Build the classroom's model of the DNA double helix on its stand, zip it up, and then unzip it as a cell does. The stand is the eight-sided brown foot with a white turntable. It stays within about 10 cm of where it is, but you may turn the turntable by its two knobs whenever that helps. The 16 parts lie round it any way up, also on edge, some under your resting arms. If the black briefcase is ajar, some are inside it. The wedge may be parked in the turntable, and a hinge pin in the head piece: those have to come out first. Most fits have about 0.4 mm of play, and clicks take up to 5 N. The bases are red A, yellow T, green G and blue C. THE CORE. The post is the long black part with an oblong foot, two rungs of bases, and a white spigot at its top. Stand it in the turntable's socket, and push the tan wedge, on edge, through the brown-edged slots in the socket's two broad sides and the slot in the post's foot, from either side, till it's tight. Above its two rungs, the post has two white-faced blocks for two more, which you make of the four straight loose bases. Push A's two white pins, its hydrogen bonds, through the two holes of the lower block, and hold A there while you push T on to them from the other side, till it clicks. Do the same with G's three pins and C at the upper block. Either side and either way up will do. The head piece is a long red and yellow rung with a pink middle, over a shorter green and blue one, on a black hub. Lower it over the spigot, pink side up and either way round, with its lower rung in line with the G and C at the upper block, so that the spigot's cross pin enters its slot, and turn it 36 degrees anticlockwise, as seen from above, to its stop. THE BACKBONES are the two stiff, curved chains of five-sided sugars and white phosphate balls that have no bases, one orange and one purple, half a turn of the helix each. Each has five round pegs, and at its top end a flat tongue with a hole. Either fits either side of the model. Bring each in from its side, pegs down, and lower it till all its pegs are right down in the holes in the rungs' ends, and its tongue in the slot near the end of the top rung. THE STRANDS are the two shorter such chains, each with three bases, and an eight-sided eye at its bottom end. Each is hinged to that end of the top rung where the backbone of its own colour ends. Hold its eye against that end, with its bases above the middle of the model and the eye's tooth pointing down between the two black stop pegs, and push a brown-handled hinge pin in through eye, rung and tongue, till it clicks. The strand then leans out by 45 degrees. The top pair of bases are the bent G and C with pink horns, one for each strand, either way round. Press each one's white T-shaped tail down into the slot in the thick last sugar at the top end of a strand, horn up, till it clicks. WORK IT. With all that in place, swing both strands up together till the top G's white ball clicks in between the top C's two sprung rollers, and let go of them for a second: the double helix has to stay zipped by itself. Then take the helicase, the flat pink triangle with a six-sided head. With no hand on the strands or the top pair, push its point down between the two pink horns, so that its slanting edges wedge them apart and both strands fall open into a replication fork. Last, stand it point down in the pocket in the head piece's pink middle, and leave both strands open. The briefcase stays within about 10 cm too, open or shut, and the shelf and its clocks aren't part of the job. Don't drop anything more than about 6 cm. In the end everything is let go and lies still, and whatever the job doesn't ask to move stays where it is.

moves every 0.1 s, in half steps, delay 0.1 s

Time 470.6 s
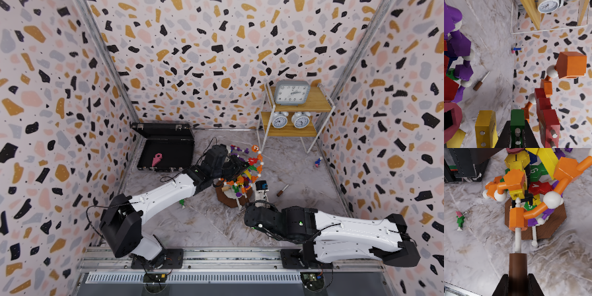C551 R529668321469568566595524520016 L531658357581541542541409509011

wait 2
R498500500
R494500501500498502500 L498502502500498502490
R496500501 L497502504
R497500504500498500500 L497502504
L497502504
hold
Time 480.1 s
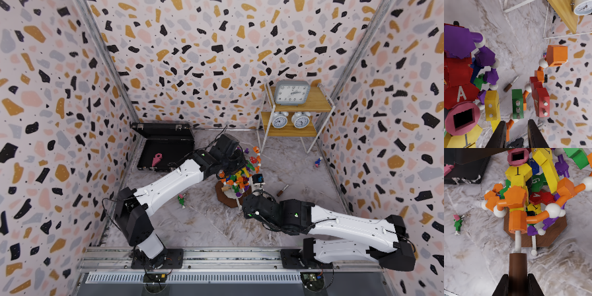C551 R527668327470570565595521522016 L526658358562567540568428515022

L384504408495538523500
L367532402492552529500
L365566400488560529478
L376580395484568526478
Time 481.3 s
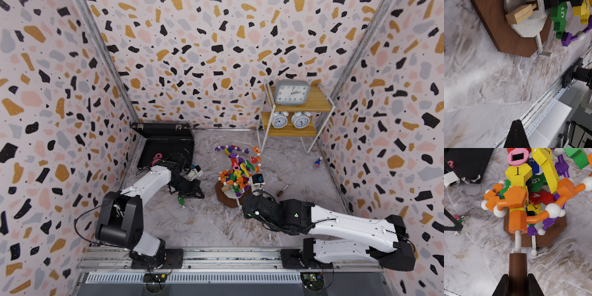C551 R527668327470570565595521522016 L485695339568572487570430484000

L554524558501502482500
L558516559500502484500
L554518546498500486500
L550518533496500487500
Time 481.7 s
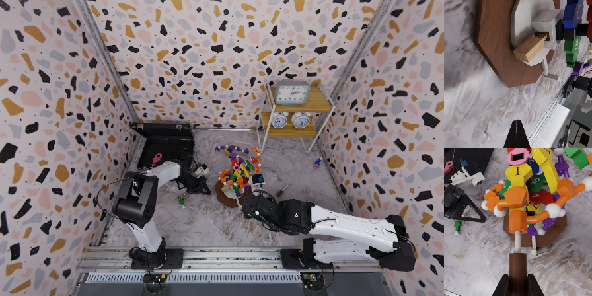C551 R527668327470570565595521522016 L492705349572568486566427483000

L547516527495498489500
L546512529497498490500
L550516515497500492500
L550518503497500492500
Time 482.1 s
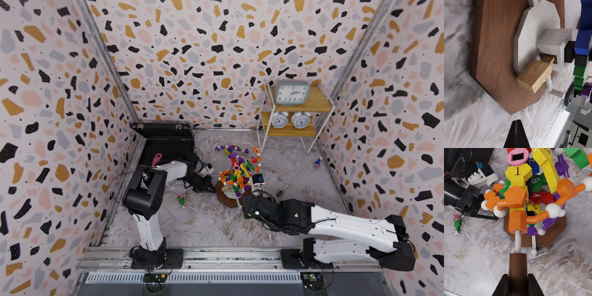C551 R527668327470570565595521522016 L498710353573567486565426483000

L538516491495502493500
L520518485493504495500
L507520483490502497500
L501522480488502498500
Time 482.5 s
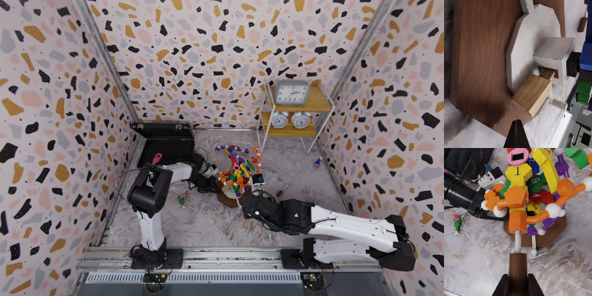C551 R527668327470570565595521522016 L502712353573566486564425481000

L499518478488500500500
L497516479486500502500
L497514479488500502500
L495516481487500504500
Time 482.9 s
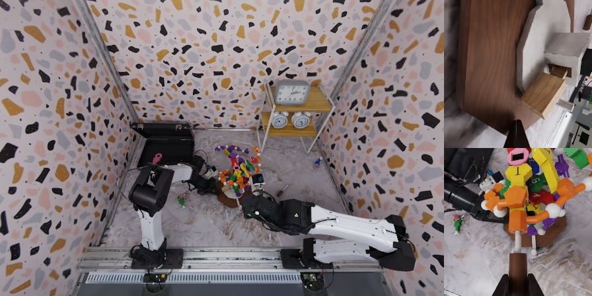C551 R527668327470570565595521522016 L501715352573567485564426482000

L497514481488500502500
L496512483488500502500
L496510483488500502500
L498510484490500503500
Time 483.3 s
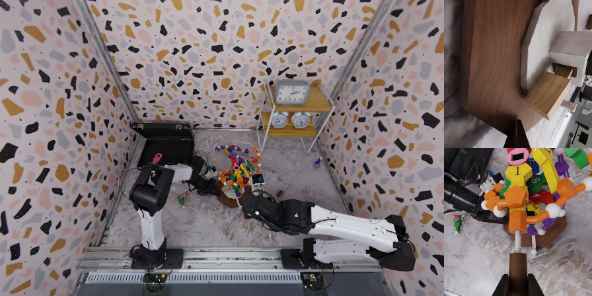C551 R527668327470570565595521522016 L501715351573567484565426483000

L498510484490500503500
L498508484490500503500
L498508484490500503500
L498508486490500501500
L498508488492500503500
L496508487493500503500
L495508491495500503500
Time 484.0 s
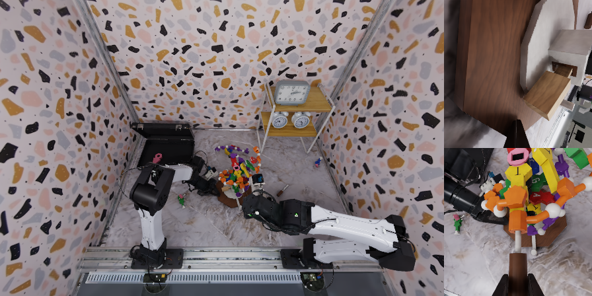C551 R527668327470570565595521522016 L502715351573566483564425485000

L495508491
L495508491
L495508493
L495508493
L495508493
L495506493
L497506493
L497506495
L497506495
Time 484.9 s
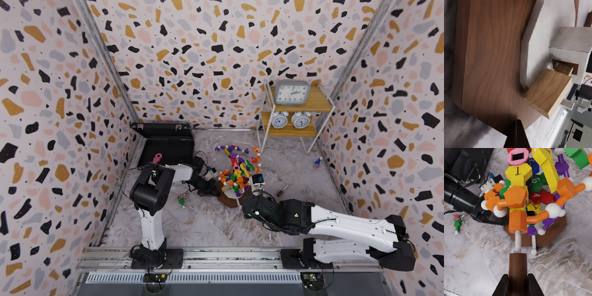C551 R527668327470570565595521522016 L502715350574565482564424485000

L497506495
L497506495
L497506495
L497506495
L497506495
L497506495
L497506495
L497506495
R499498506500502502500 L497506495
R496496512500504502500 L497506495
R494496515502504502500 L497506495
R491494517502506502500 L497504495
R494496515502504502500 L497506495
R496496516504504503500 L497506495
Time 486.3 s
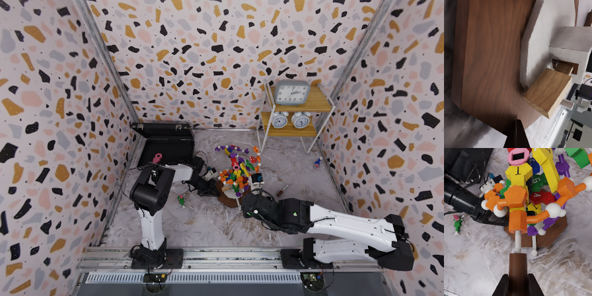C551 R527668327470570564595521521016 L502715350574565482564424485000

R498494514504506503500 L497506495
R498494514506506503500 L497506495
R498494514506506503500 L497506495
R498494514505506505500 L496506497
R498494514505504505500 L496506497
R498494514506504503500 L496506497
R498494512506504503500 L496506497
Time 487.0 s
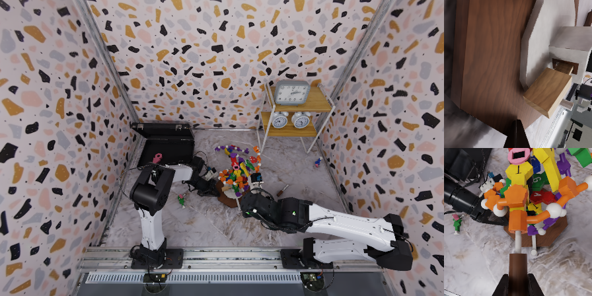C551 R526668327470571564596521521016 L502715350574565482564424486000

R499494510504504503500 L496506497
R501494508 L496504497
R501494506 L496506497
R501494504 L496506497
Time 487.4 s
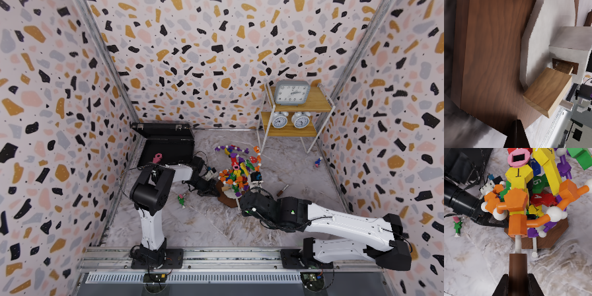C551 R526668328470570565596522520016 L502715350574565482564424486000

R501494504 L496506497
R502496502 L496506497
R502496502 L496506497
R502496502 L496506497
R502496502 L496506497
R502496502 L496506497
R502496502 L497506495
R502496502 L497506495
R502496502 L496506497
L496506497
L496506497
R496492512504504503500 L491514495497500508500
R493490517505506505500 L489522492497500510500
R491486523505506505500 L485526492496500514500
R491486523505506505500 L485528490496500514500
